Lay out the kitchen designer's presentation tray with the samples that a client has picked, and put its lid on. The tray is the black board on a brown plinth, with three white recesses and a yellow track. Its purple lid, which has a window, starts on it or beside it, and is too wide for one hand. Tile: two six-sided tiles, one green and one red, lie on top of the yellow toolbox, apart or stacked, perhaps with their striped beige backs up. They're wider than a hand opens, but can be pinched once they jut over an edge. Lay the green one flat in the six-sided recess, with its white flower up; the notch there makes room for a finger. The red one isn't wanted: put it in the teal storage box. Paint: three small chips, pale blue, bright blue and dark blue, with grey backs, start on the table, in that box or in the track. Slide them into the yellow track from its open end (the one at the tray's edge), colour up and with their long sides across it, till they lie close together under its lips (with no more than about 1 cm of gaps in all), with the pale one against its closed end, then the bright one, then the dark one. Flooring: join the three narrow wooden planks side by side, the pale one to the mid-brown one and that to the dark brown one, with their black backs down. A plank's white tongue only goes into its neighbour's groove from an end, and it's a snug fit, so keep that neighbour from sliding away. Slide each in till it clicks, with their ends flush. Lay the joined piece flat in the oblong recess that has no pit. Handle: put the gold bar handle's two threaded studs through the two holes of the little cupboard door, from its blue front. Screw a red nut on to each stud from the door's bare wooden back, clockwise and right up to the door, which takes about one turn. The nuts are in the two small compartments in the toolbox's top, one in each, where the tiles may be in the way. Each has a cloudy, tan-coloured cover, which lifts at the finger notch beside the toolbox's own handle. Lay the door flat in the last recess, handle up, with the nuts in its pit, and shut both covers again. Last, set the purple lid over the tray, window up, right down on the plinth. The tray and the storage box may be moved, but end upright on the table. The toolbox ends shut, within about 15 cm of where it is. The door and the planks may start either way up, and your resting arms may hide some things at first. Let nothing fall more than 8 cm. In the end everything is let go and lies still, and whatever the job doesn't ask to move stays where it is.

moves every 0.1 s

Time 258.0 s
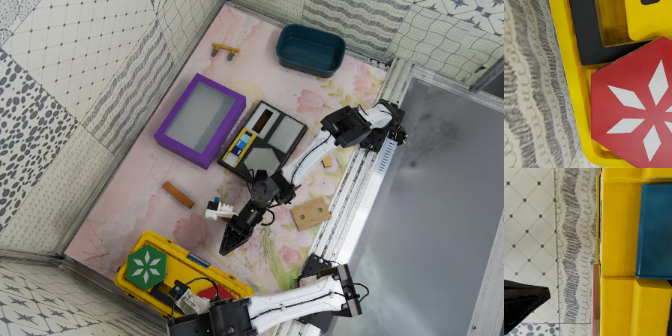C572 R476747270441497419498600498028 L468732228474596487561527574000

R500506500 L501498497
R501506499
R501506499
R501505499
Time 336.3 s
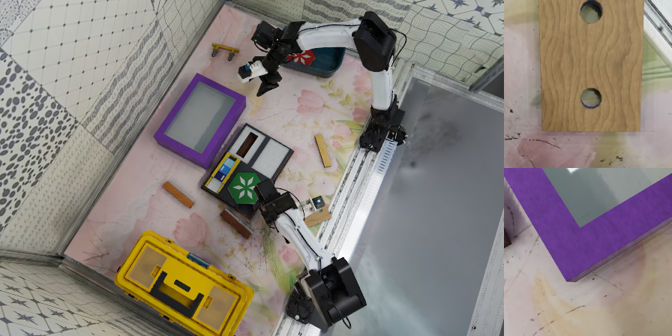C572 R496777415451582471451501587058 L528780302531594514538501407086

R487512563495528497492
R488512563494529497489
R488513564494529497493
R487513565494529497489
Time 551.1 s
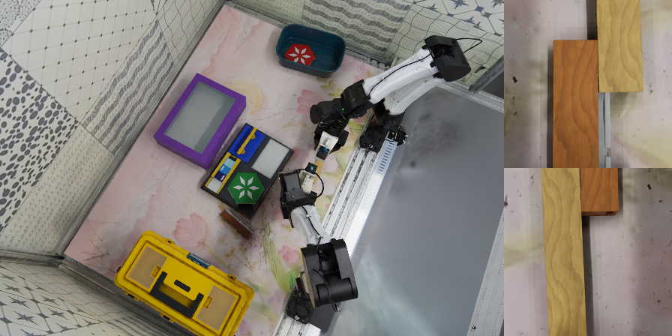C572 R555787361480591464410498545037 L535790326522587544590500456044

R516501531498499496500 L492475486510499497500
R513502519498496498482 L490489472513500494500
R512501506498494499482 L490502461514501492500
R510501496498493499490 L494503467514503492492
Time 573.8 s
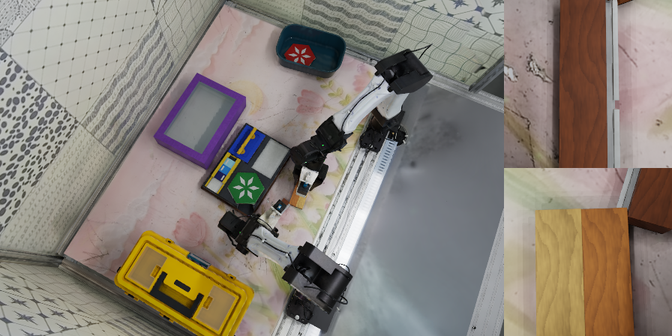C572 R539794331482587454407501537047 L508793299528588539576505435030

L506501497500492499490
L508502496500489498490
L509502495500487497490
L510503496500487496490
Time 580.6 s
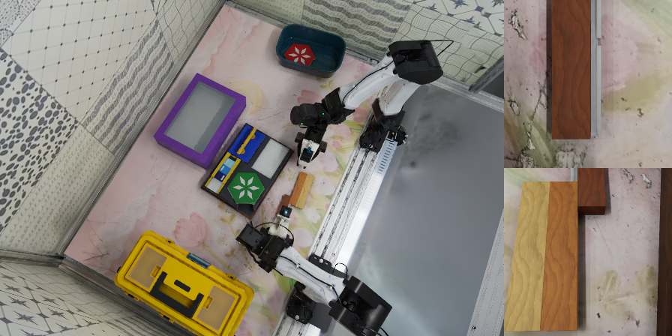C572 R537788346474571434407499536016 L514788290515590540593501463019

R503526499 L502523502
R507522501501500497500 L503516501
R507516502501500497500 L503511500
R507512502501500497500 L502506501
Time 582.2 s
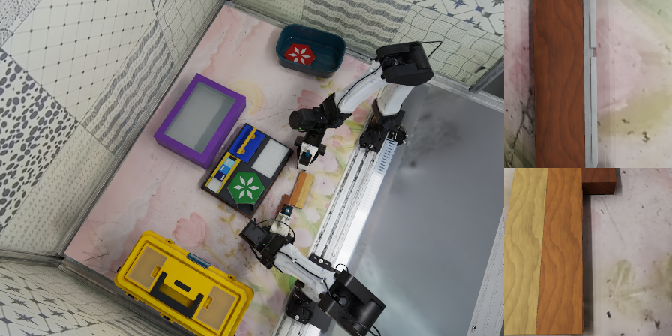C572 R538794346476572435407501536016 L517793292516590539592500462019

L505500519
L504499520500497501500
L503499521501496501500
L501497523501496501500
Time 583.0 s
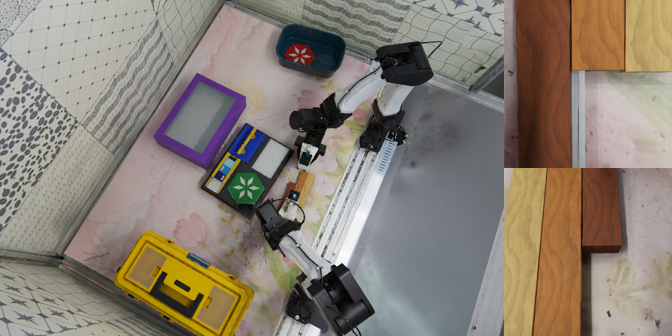C572 R538794346476572435407501536016 L522794303516591537592500462019

L502497526502497501500
L500500500500500500500
L500500500
L497500493
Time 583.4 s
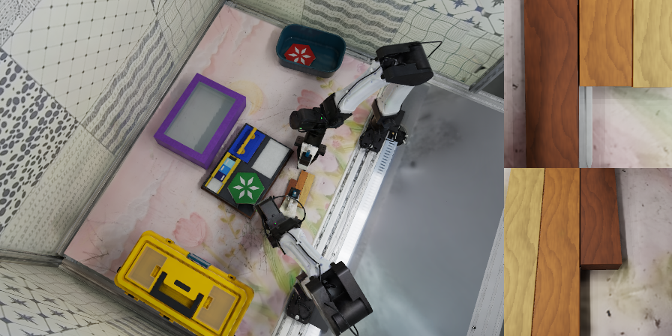C572 R538794346476572435407501536016 L522794304516591538593499463019

L500500496
L501500497
L501500497
L503500502500500500500
L504499508
L505499513501500500500
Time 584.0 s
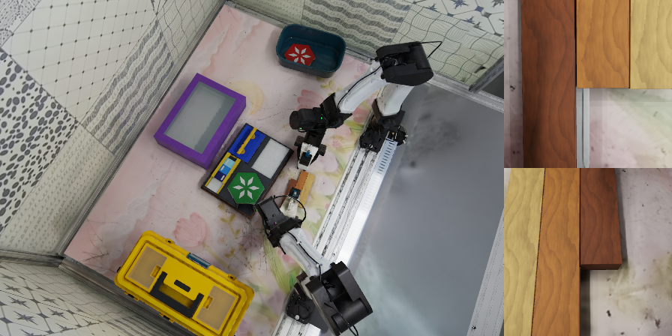C572 R538794346476572435407501536016 L523794305516591538593499462019

L504498517
L502498519
L500500500500500500500
L500500500
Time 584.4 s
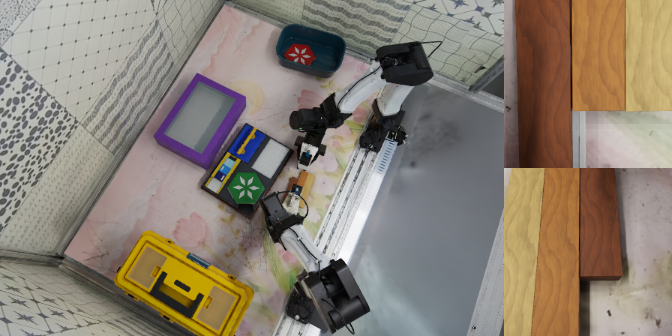C572 R538794346476572435407501536016 L524794307516592537592499462019

L499499497
L500499498
L500499498
L501498504
L501498510502500500500
L501497516503499500500
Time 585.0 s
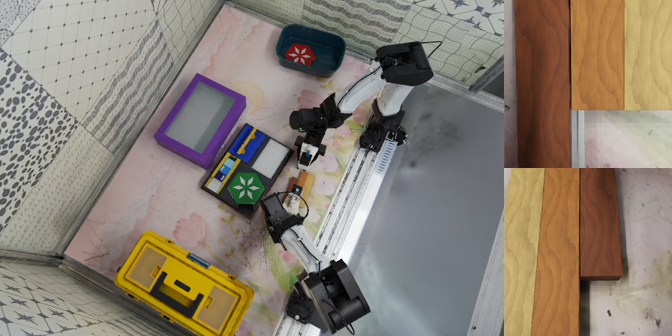C572 R538794346476572435407501536016 L524794307516592537593499462019

L500496521503499501500
L500496519503499501500
L498496515504499501500
L497497512504499501500
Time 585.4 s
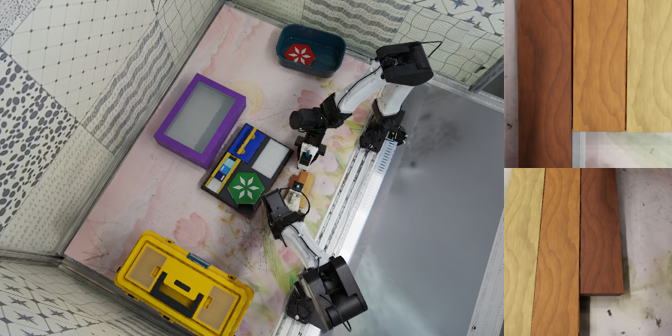C572 R538794346476572435407501536016 L525794309516592537593499463019

L497497511504499501500
L497497511504500501500
L497497511504500501500
L498496510503500501500
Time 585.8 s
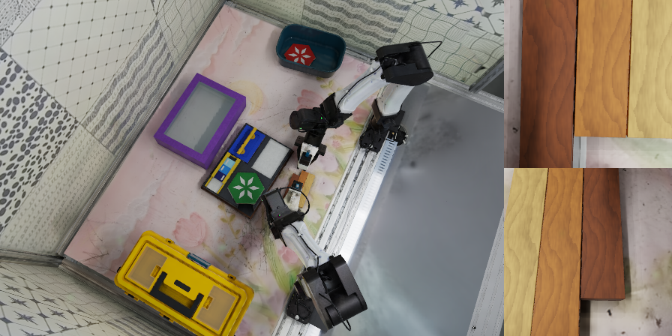C572 R538794346476572435407501536016 L524794310515591538593500463019

L499497508
L499497506
L499497504
L499497503
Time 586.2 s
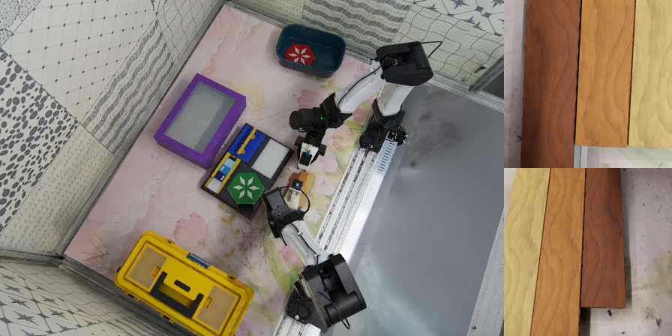C572 R538794346476572435407501536016 L524794311515591539593500463019

L499497503
L499497502
L499497502
L500498501
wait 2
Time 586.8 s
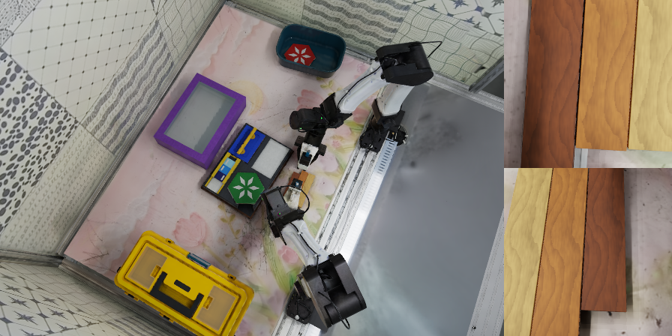C572 R538794346476572435407501536016 L524793311515591539593501463019

R500500498500504500491 L500499503501501500500
R500501496500507500491 L501499505
R500501497501507501500 L501499508501503500492
R498499499501505502500 L502501508500503499492
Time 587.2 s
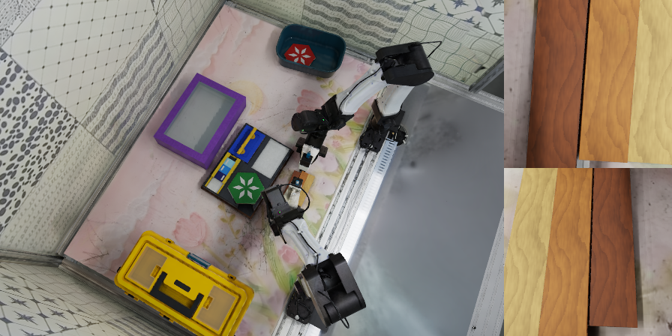C572 R539795345475572435408503538005 L524793313515591540593501463013

R496498501502504502500 L502502509500503499493
R497498502502503502500 L503501509500504499500
R497498502502503502500 L504501508500504500500
R497498502502503502500 L504501509501504500500
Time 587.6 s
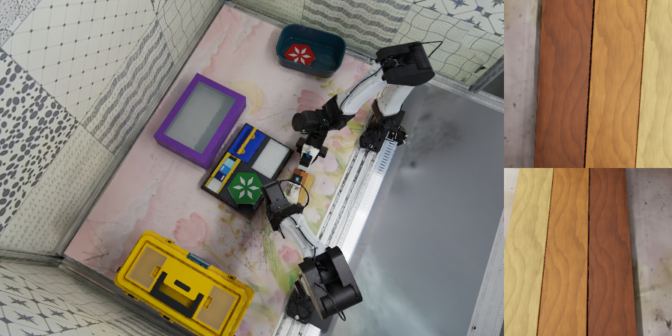C572 R539795345474572436409503540005 L524793315515591538592500461007

R497498501502502502500 L504500508502504500500
R497498500 L503500507502503499500
R498498499 L502499507502503499500
R498498499 L502499507503503499500
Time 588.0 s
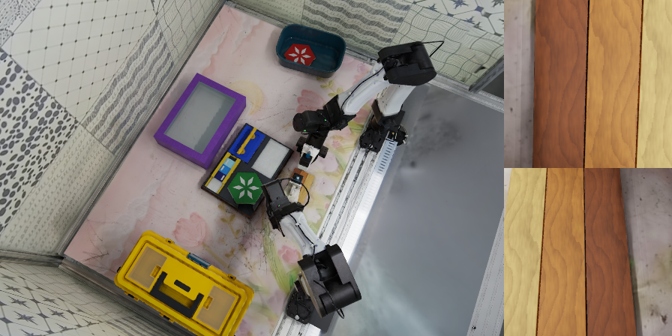C572 R539795345472573437409502542005 L524793315516592536592500460007

R498499499 L503499507503503499500
R498498499 L503499507503502499500
R498498499 L502499507503502499500
R498499499 L502498507503502499500
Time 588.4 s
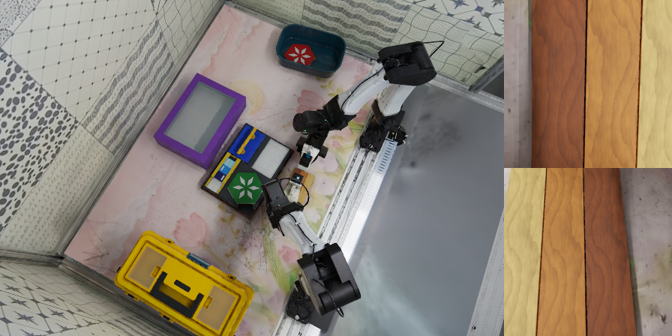C572 R539795345472573437409501542005 L524794315516592536591500460007

R498498499 L502498507504502499500
R498498499 L502497507504501499500
R502494507 L499494499504501499500
R507489514 L495490491504501499500
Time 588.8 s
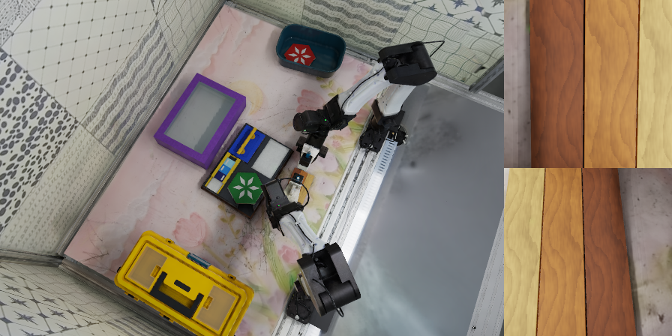C572 R538794346471573438409500542005 L524793316516591537591500458007

R509474523500505499500 L496476490502501499500
R512464528500509496500 L497466488499500500500
R516470539501520489500 L504474489492500501521
R518480548501529483500 L509488489486499502521
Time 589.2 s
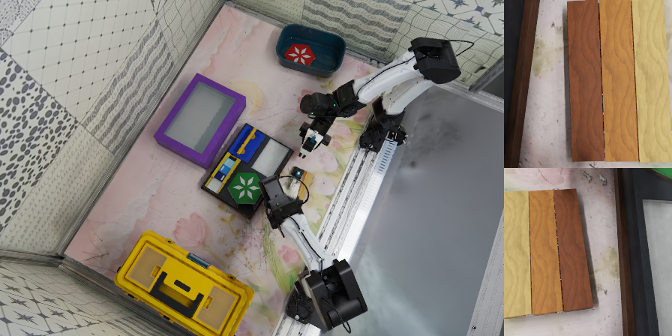C572 R537780354458569441415494553005 L523781320516588546590507456022

R519489555502536479500 L514501487481498502531
R518491558502540478500 L512507486478495503521
R517490559502542479500 L506506487479493504530
R517488559501543479500 L504505488479493506520
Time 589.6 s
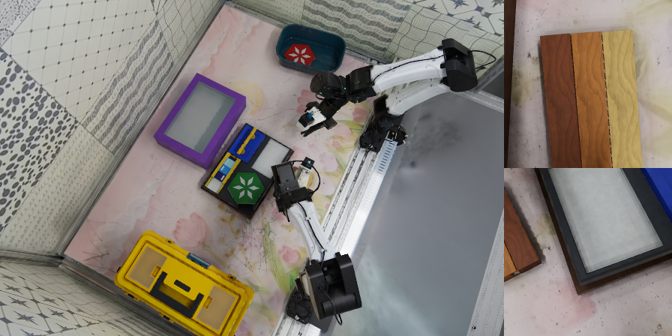C572 R538773370446574459441501581005 L529779325516592537588503453062

R518488560501543480500 L502504488480493507530
R519488560501544480500 L502504488480493507521
R520488559501544480500 L497506483482493506511
R520488558500544481500 L493508478485493505500
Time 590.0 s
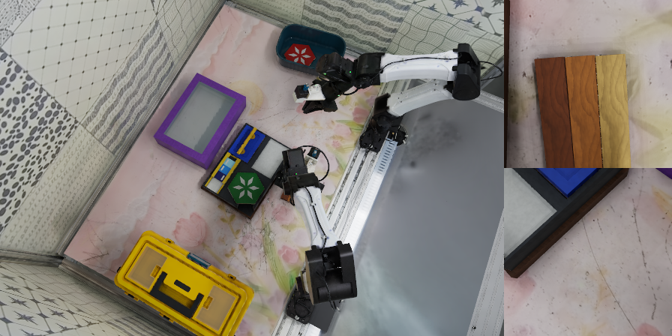C572 R538765388442580484479505598005 L532777328513595529589502454087

R521487559500544482500 L490509475487494505500
R522488559500544482500 L491509475488495505500
R522488558500544481500 L491508477489495504500
R523488557500544481500 L492508479490496504500
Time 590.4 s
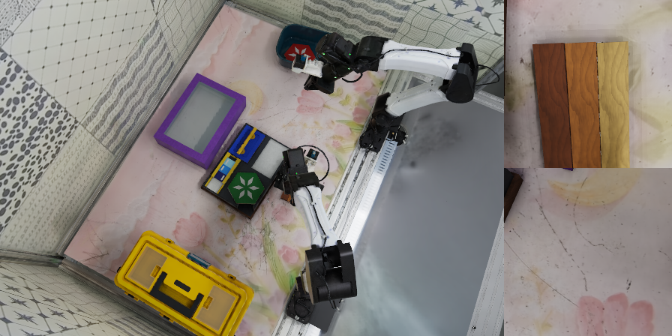C572 R539758405448585507521505598005 L531778326511596525590501456087

R522494540500533485500 L493507481492497503500
R521502523499521488500 L495506485494498502500
R521508509499511489500 L497504489495499501500
R517507505499507491500 L499503493497499501500
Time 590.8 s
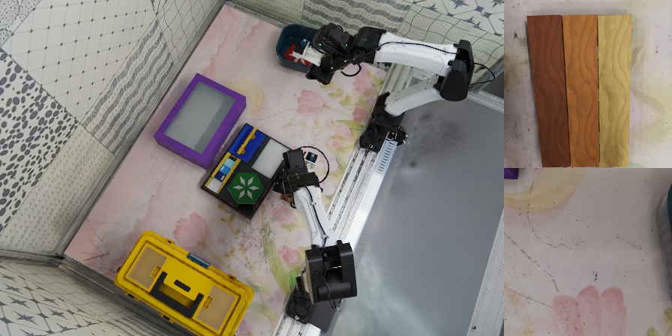C572 R540756411455588516540503592005 L530778323508598521590501457087

R514506504499505492500 L500503495
R513505504499504493500 L500502498
R511504503499503494500
R508502503500502496500 L500499502
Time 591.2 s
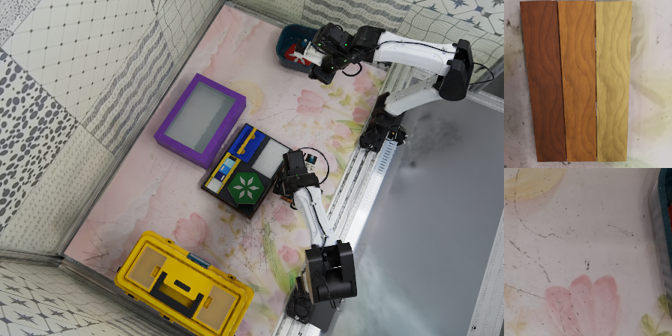C572 R543757412460590517543502590005 L530779322508598518591501458087

R504501501 L500499502
L500499502
L500499502
L500499502
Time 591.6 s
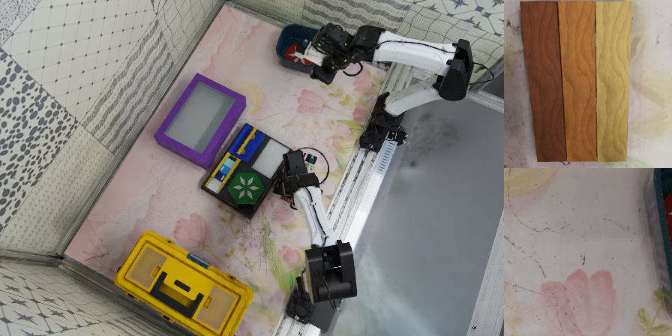C572 R544757412462591518544501590005 L530779322508598518591501458087

L500499502
L500499502
hold
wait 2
L502510509503499499500
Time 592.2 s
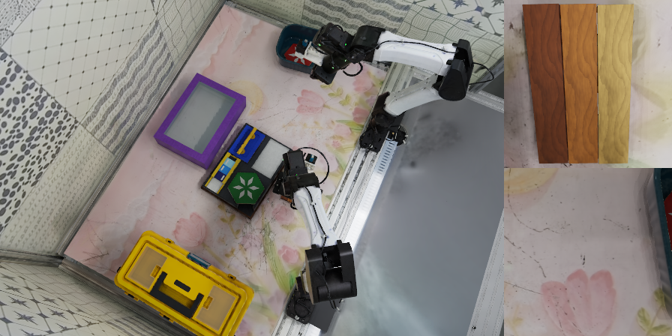C572 R544757412462591518544501590005 L530779322508598519591501458087

L504522517505499499500
L505530520504498499500
L506533520503498499500
L505527516500499499500
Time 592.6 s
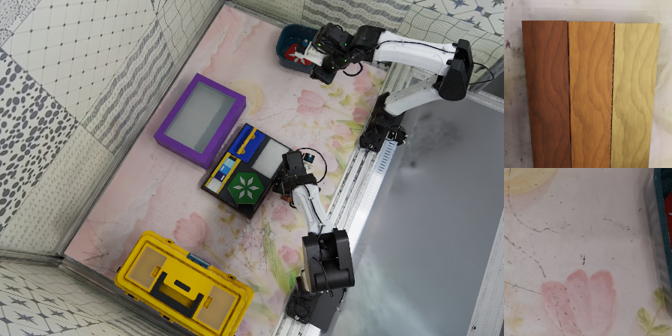C572 R544757412462591518544501590005 L530787326507597521592502460087

L505522512498500499500
L503514507
L503507506
L503501506
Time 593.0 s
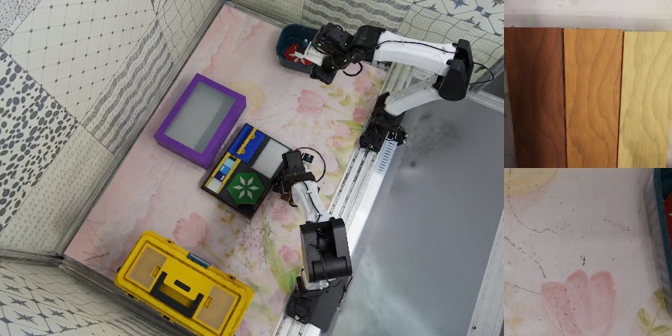C572 R544757413462591518544501590005 L531792327508598519592501460087

L503500506
L503500505
L503500505
L502501505
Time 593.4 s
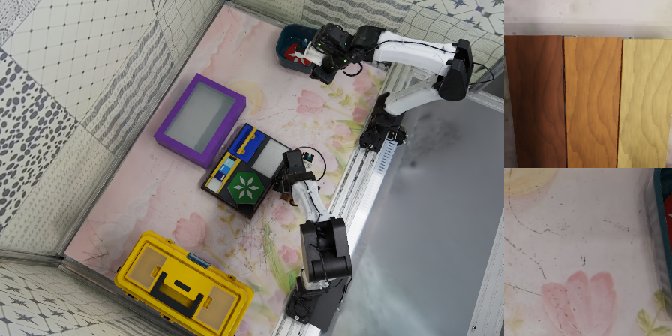C572 R544757413462591518544501590005 L531792328508598520592501460087

L501501503
hold
hold
hold
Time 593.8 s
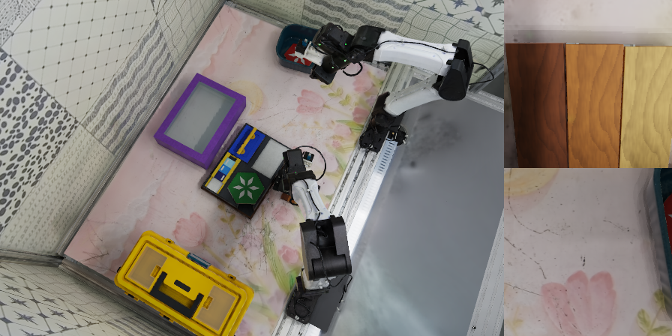C572 R544757413462591518544501590005 L531792328508598520592501460087

L501500500500500500460
L501500500500500500460
L500500500500500500460
L500501499500500500460
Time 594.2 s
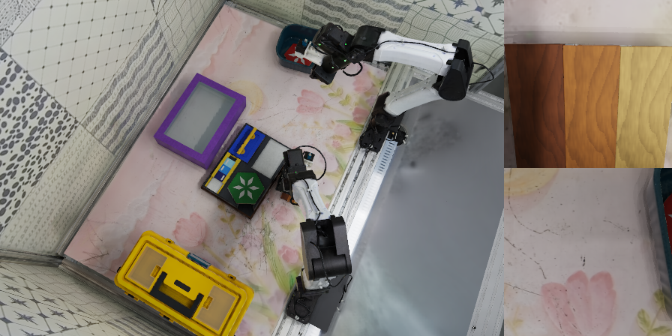C572 R544757413462591518544501590005 L531792329508598520592501460070

L500500499500500500460
L500488499
L500477499
L497459502
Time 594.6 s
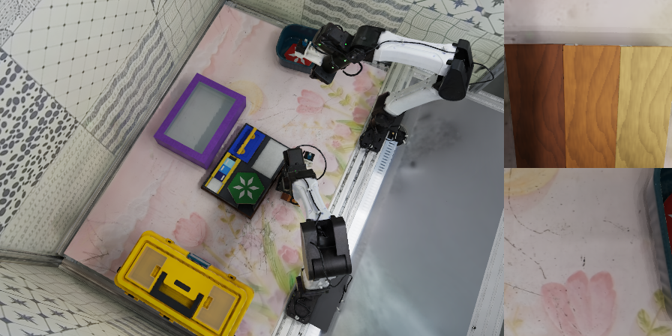C572 R544757413462591518544501590005 L531790328508598518592500460070

L494444505
L486442511502502500490
L480450513501504500490
L470471519499507500490
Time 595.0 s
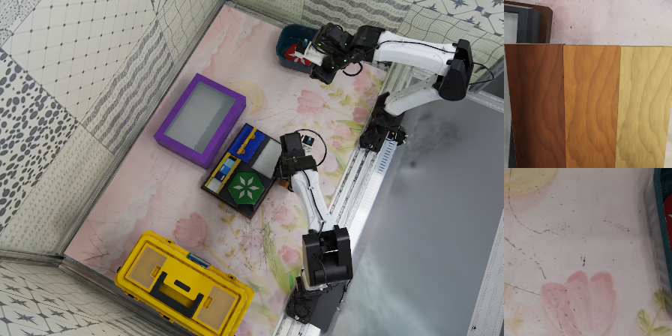C572 R544757413462591518544501590005 L527772336508597525591503459070

L462489524498509500490
L459502530498511500490
L458503533499512501490
L469503527500512500490
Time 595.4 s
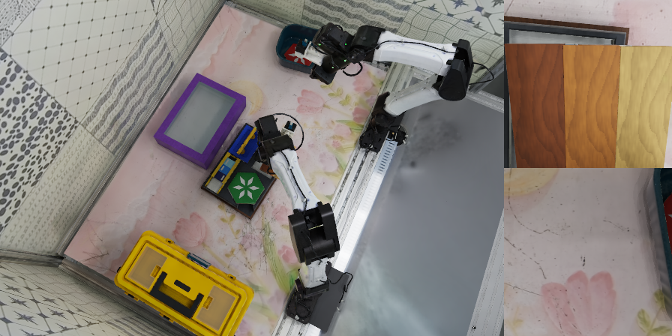C572 R544757413462591518544501590005 L513772348508597523589503454070

L478505520499511500490
L492514505496508498490
L499520497493506497490
L501516494494504497490
